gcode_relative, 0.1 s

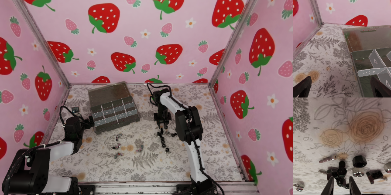R 349 -152 42, -28 -2 -96, 3 -100 1, 26. L 383 332 106, 90 20 -39, 21 -98 -2, 95. Camera -106 -53 892, 63 -1 -78, -1 -100 0

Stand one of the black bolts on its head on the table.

T1 G91 G1 X-0.3 Y-0.3 Z-3.0
